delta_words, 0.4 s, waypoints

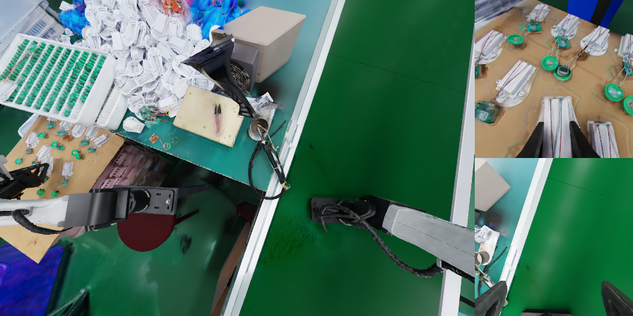R 363 136 184, 0 90 44, 100 3 -5, 94. L -835 534 60, -6 61 79, 99 -5 11, 26. Camera 442, -2 99 17, 100 2 0

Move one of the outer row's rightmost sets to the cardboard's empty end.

R right 0 L left 6 up 15 near 1 tipleft 2 close 26
